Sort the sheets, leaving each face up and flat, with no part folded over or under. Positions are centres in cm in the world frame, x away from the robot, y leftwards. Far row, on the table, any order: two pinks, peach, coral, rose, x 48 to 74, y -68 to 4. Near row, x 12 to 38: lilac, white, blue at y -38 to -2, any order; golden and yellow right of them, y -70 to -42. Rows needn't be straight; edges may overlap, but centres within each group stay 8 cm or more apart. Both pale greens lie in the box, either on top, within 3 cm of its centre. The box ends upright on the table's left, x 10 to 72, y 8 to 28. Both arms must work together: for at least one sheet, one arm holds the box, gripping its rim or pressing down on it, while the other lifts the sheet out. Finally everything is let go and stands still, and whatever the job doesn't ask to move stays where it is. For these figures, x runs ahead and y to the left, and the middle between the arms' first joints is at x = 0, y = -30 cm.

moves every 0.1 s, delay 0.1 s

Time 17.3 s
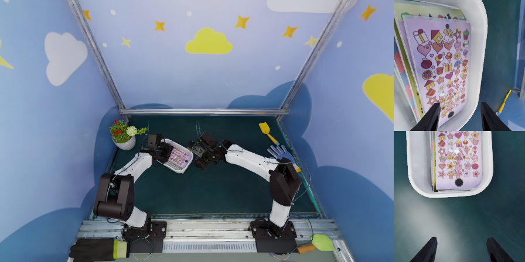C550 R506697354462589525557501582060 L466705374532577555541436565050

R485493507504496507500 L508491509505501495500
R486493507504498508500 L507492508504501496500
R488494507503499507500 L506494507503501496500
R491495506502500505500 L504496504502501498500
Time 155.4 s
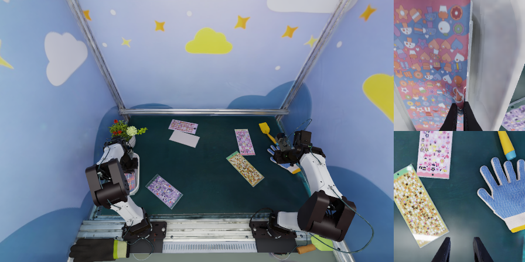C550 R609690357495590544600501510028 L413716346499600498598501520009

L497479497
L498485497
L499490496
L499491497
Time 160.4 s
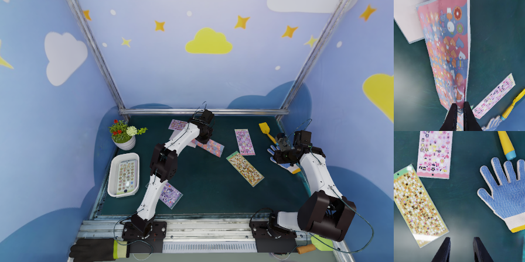C550 R609690357495590544600501510028 L521704397526591534554458573009

L522531532508498495500
L522534531508498495500
L521535529508498495500
L521536528508498495500
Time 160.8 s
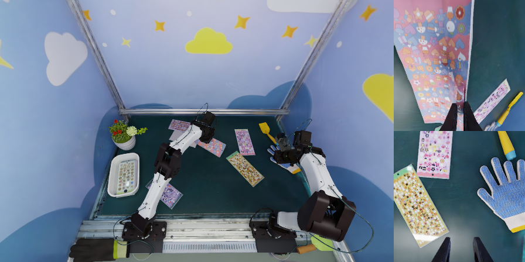C550 R609690357495590544600501510028 L525711404529588539552452571009

L521536527508498495500
L520534526508498495500
L520533525507498495500
L516524519506498496500
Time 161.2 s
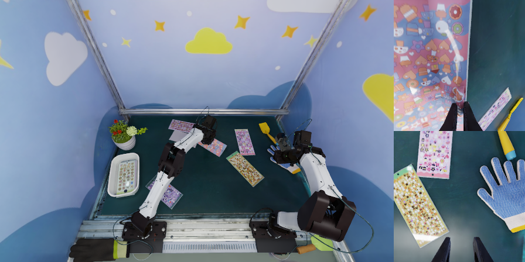C550 R609690357495590544600501510028 L530722411532585543550447569009

L512515513505498497500
L509509508504498498500
L508508506503498498500
L507509505503498498500
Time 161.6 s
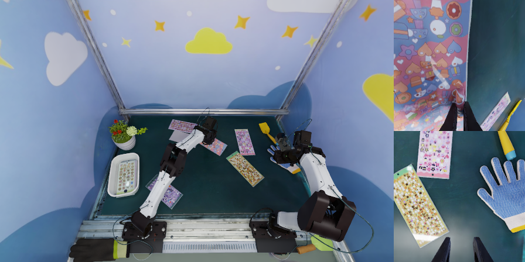C550 R609690357495590544600501510028 L531723413533583545548444567009

L507509504
L505511503
L502514500
L499515498
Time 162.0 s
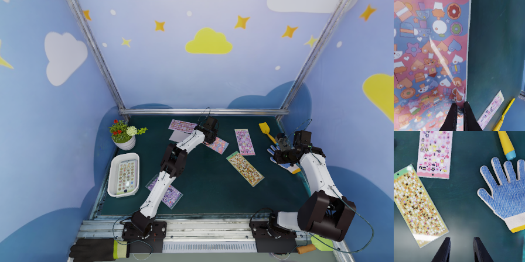C550 R609690357495590544600501510028 L533723415535580549546440565009

L497512497497500502500
L497507497
L497504497
L498501498
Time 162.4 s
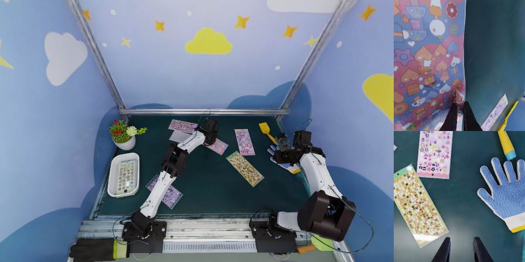C550 R609690357495590544600501510028 L533726415534581548546441566009

L498501498
L498501498
L498501498
L498501498
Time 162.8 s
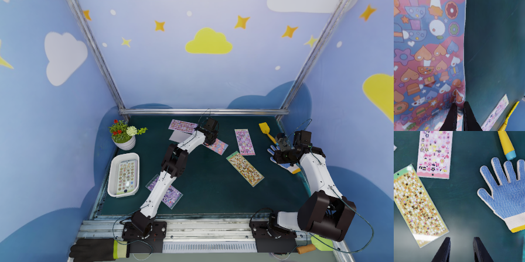C550 R609690357495590544600501510028 L533726415534581548547442567009

L499501499
hold
hold
hold
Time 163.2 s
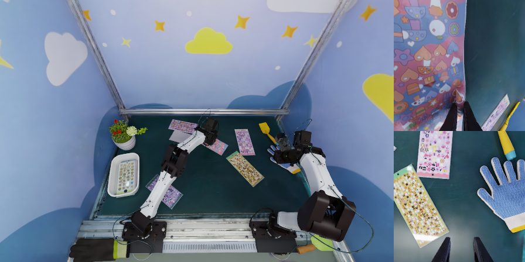C550 R609690357495590544600501510028 L533726414533582547547443567009

hold
hold
L501499500500500500514
L501498500
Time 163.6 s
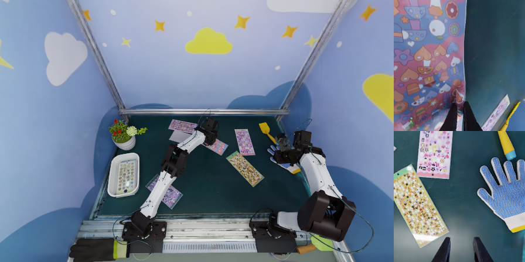C550 R609690357495590544600501510028 L533725414533582547547443567010

L500498500500500500510
L499499499
L492487496498499501500
L486475493496498503500
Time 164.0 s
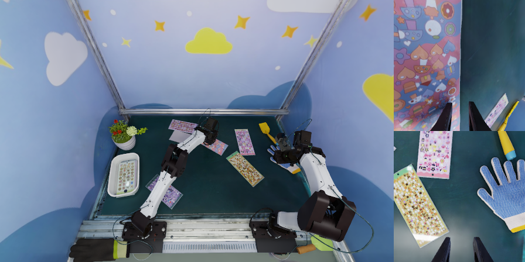C550 R609690357495590544600501510028 L533725415533582547547442567021

L468474490493495504500
L451474488491493505500
L435475489491490505500
L427475490492489505500
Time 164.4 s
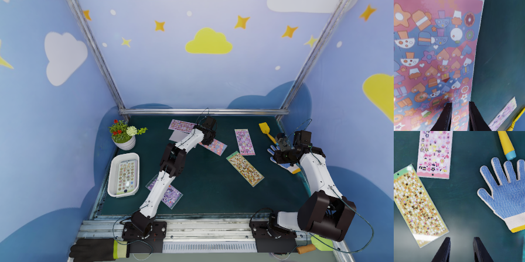C550 R609690357495590544600501510028 L525725410527588539548452574022

L429475492493489504500
L434476491494490504500
L438475490494491504500
L436477488494492504500
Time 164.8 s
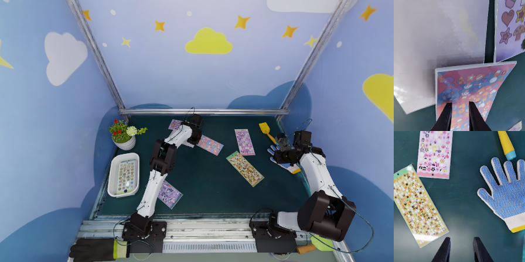C550 R609690357495590544600501510028 L499725407516594529539467586022

L439479490494493505505
L443482491494493505505
L458490496495495504500
L471497498496497504500
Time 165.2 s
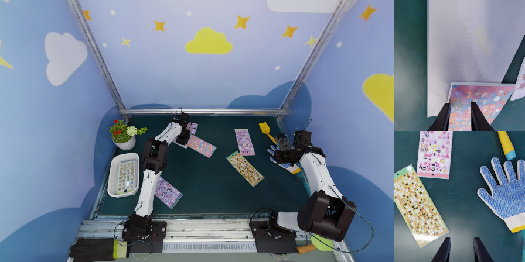C550 R609690357495590544600501510028 L483725404510597521533477592026

L485499501499499503500
L493502504
L497501503
L498500503
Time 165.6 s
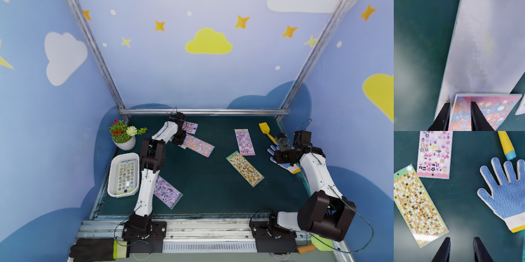C550 R609690357495590544600501510028 L478726404508598517531481593026

L498500503
L498500503
L498500503
L498500503
L498500503
L497500502
L497500502
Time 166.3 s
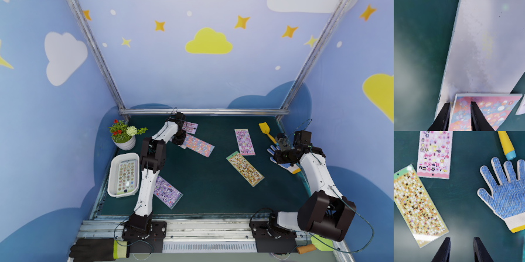C550 R609690357495590544600501510028 L478726404507598518531481593026

L497500502
L498500502
hold
hold
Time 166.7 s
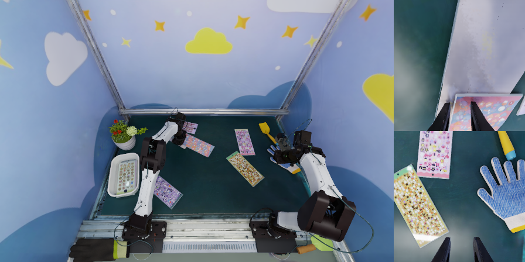C550 R609690357495590544600501510028 L478726404507598518532481593026

hold
L500498499501510500500
L501496498501521500500
L501496498500519499494
L500497498499513499494
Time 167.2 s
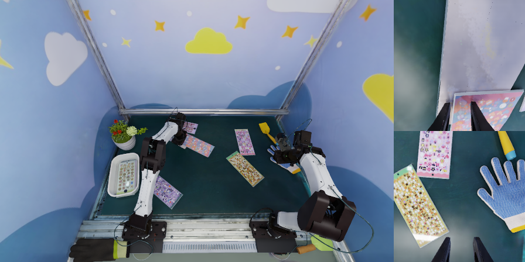C550 R609690357495590544600501510028 L478726404507598518541481589025

L499496499499506498490
L499496499499503497493
L499497499499501497500
L499497498499500497500
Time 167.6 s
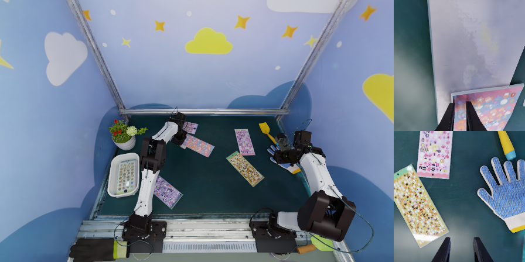C550 R609690357495590544600501510028 L478726404508598519549480585015

L499497498
L500497498
L500497498499499499495
L500497498499499500495
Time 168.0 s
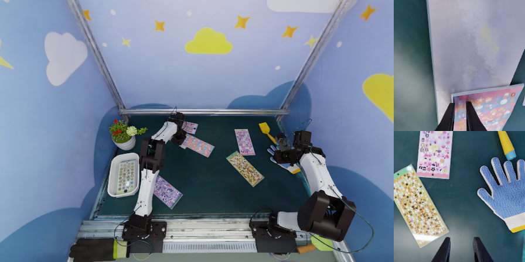C550 R609690357495590544600501510028 L478726404510598518549479585014

L500497498499500500495
L500497499
L500497499
L501497499
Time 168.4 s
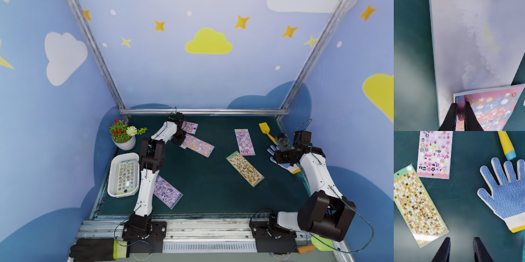C550 R609690357495590544600501510028 L478726404510598518548480585010

L501497499
L501497499
L501497500500500500495
L501498500500500500495
L501498501501500500495
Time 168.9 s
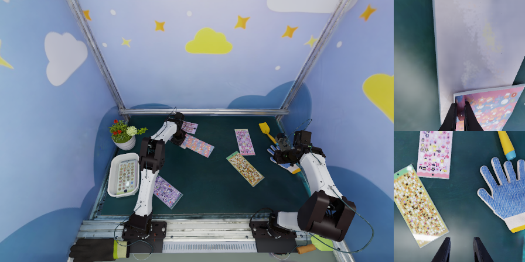C550 R609690357495590544600501510028 L477725403510598516549481585010

L501498503502500500504
L501498503
L507494505
L512490507
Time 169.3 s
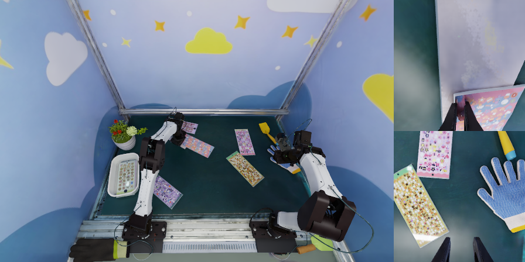C550 R609690357495590544600501510028 L477725403510598516549481585010

L520490511504501498500
L527497512505501497500
L532509508504502496500
L533514509504502496500
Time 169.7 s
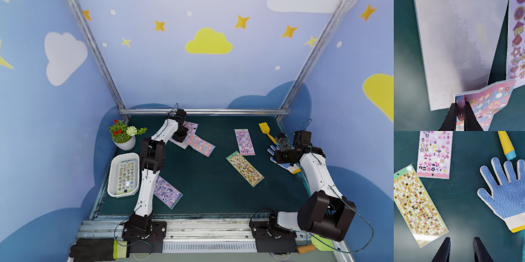C550 R609690357495590544600501510028 L482719406511597521549476584010

L534514513506503495500
L535511517507503494500
L536508519508503493500
L537506520509503492500
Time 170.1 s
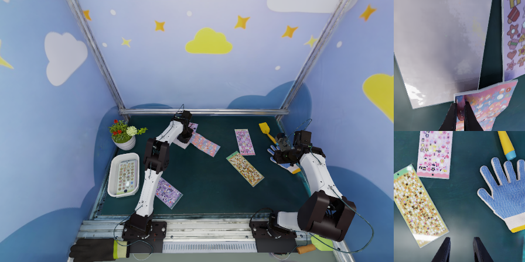C550 R609690357495590544600501510028 L490722407514596524551472581010

L538507519509503492500
L538507518508503492500
L539507519509503492500
L539507518509503492500
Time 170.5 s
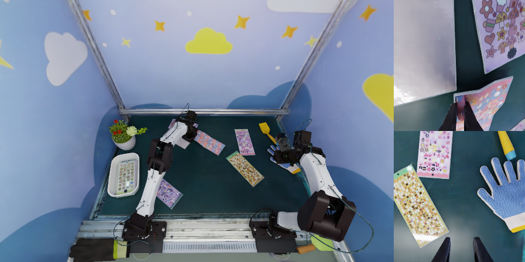C550 R609690357495590544600501510028 L498722411519593531552464577010

L530507514506502493500
L521506512504501494500
L513505509503501495500
L510506507502501496500
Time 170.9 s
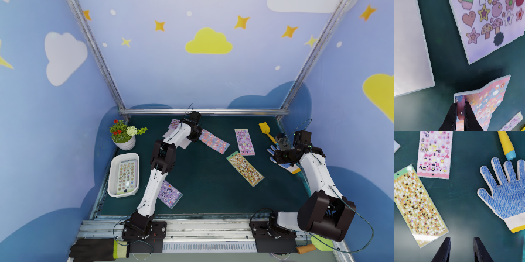C550 R609690357495590544600501510028 L505722413523591534553459574010

L509506506502501496500
L508506506502500497500
L507506505502500497500
L505506503
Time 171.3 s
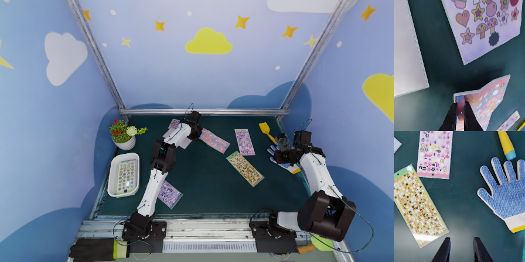C550 R609690357495590544600501510028 L506722415524590536552456574010

L503504501
L502504499
L500504497
L500505497
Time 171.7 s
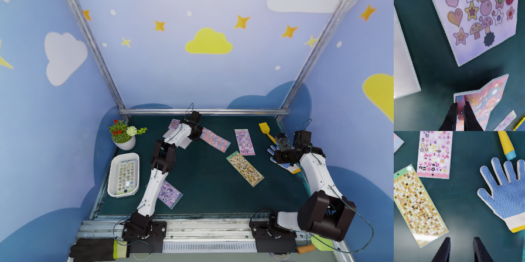C550 R609690357495590544600501510028 L507723416526589538551454573010

L499504497
L500502498
L500501498
hold
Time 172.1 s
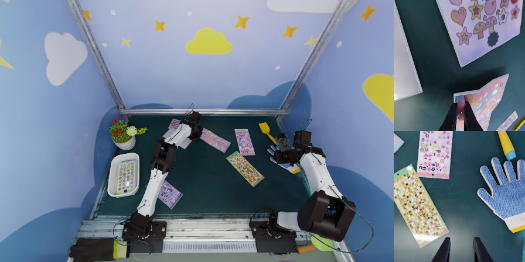C550 R609690357495590544600501510028 L507723416526589537551455573010

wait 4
L499500499499500501514
L499500499
L499499499499500500505
L500497500
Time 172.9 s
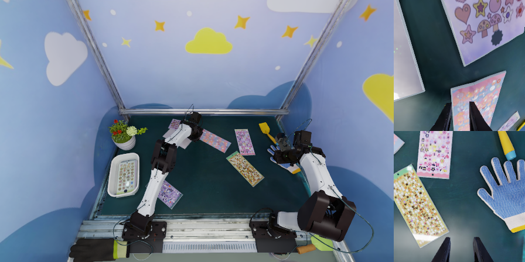C550 R609690357495590544600501510028 L507724415525590536551456574022

L500495501501500500507
L500494502501500500509
L495484497501500500505
L491474493
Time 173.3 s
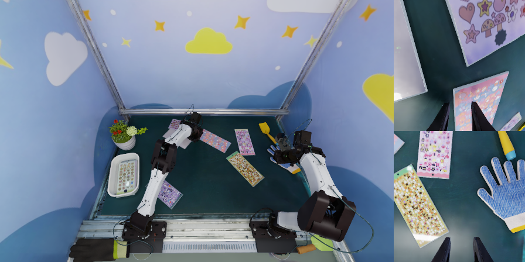C550 R609690357495590544600501510028 L507725414525590535552457574028

L472474487498499501500
L454471483497499503500
L439472483496498504500
L431474486496498505500
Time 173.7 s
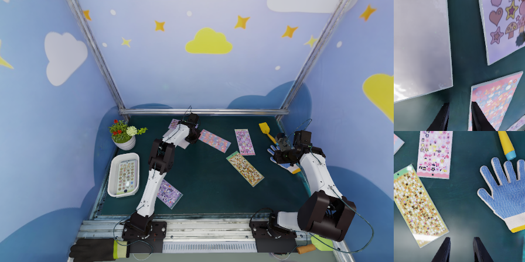C550 R609690357495590544600501510028 L500724409522593529552463577028

L432477485496499505500
L435481481495501506500
L446487483495502506500
L455490489495502505500
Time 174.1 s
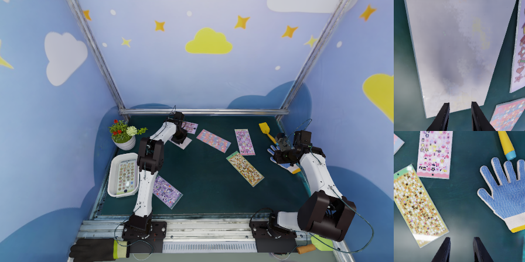C550 R609690357495590544600501510028 L478723405516596522550472582028

L468496497496503505500
L475502501496503505500
L485505504498503504500
L489512501498502503500
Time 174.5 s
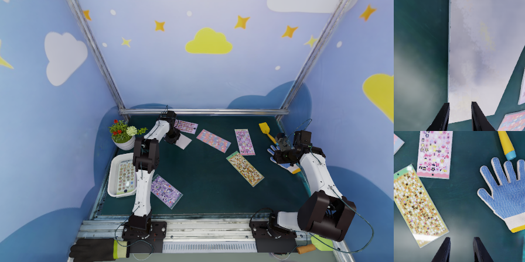C550 R609690357495590544600501510028 L469722405514597519551477583028

L492510496498502503500
L493505497
L493502498
L493502498
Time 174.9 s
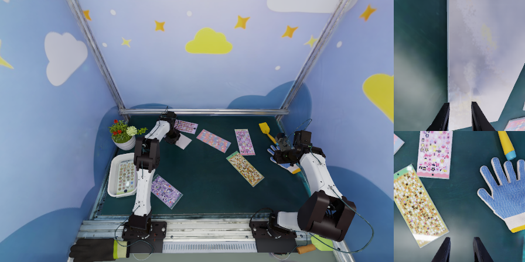C550 R609690357495590544600501510028 L469725405513598517552478583028

L493502498
L493502498
L493502498
L494500499
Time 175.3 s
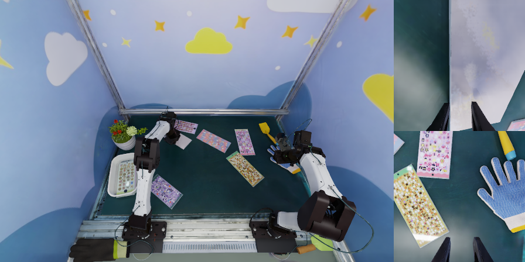C550 R609690357495590544600501510028 L468726404512598516553480582028

L496498501
L499497501
L501497501
L501497501
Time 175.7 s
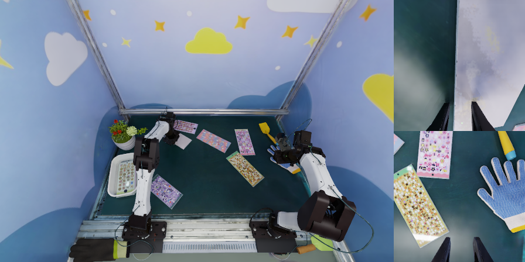C550 R609690357495590544600501510028 L466726404511598516553480583028

L501497501
L501497501
L501497501
L501497501
L501497501
L501497501
L501497501
L501498501501500500494
L501498501501500500494
L500498501501500500490
L500498500500500500493
hold
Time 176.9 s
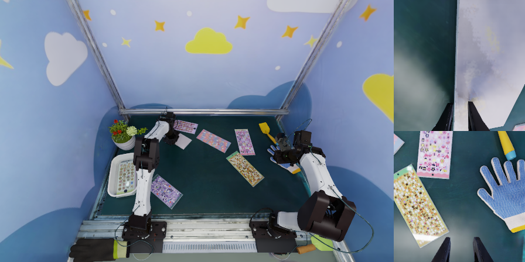C550 R609690357495590544600501510028 L466726404511598516553480583018

L500498500
L500498501
L500498501
L500498501501500500494
L500498501501500499494
L500498501501500500493
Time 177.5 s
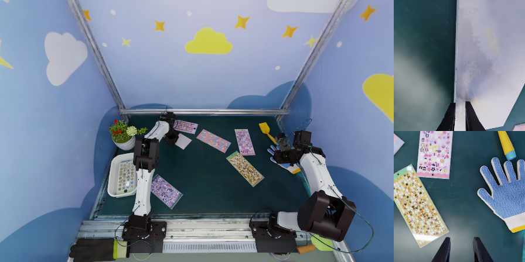C550 R609690357495590544600501510028 L466726404511598516553480583012

L500498500500500500494
L501498500500500500495
L500498500500500500495
L500498501501500500495
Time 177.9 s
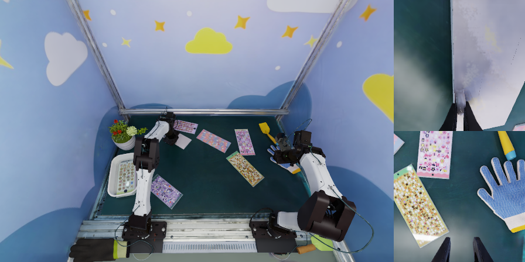C550 R609690357495590544600501510028 L466726404511598516553480583009

L500498501501500500504
L500498501
hold
hold
hold
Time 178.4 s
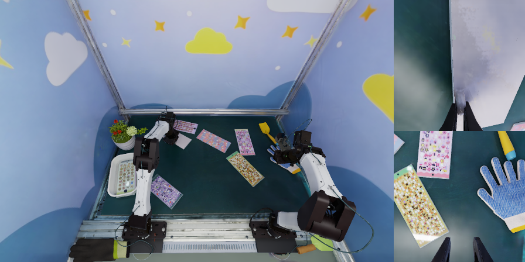C550 R609690357495590544600501510028 L466725404511598517553480582009

hold
L509495496
L518488493499502500500
L526479488500503499500
L531472484500504499500
L532465482500504499500
